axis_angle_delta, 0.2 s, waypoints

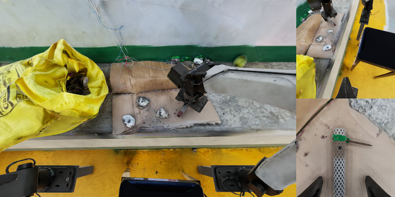R 299 -207 20, 15 -28 -95, -62 -77 13, 70. L 35 235 291, 21 -75 -63, -96 -27 0, 0. Camera 68 -5 547, 43 -1 -90, 0 -100 1

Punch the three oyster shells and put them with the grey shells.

right position: -0.1 0.4 1.4; rotation: 0.72 -0.60 0.34 3.1; gripper: 7.1
left position: 0.0 0.0 0.0
